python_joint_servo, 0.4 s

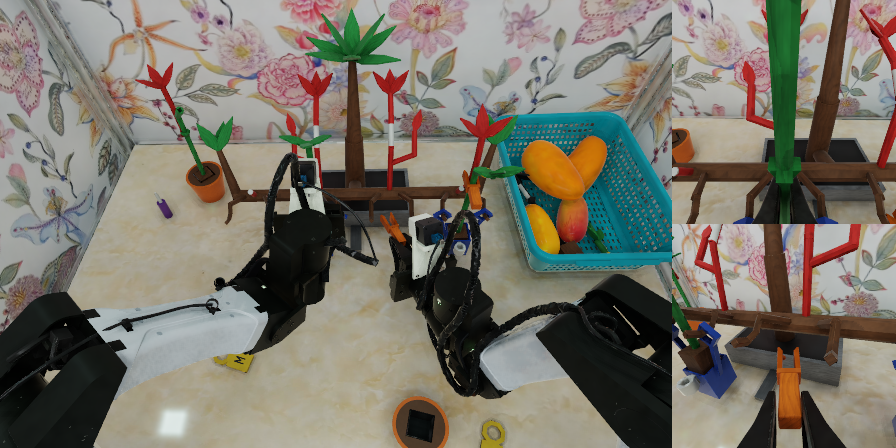R joints 36 111 35 68 14 7, 400 -61 109, 92 38 -13, 37 -92 -9, 13. L joints -40 101 53 35 -39 -8, 435 78 195, 99 0 -16, 0 -100 0, 8. Camera -2 -1 710, 59 7 -80, 4 -100 -5
right.servo_j([0.633, 1.936, 0.607, 1.193, 0.237, 0.123])
right.gripper.move(0.013)
left.servo_j([-0.698, 1.762, 0.930, 0.618, -0.686, -0.142])
left.gripper.move(0.008)

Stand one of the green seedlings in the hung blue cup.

right.gripper.move(0.000)
left.servo_j([-0.707, 1.814, 0.886, 0.736, -0.689, -0.137])
left.gripper.move(0.000)
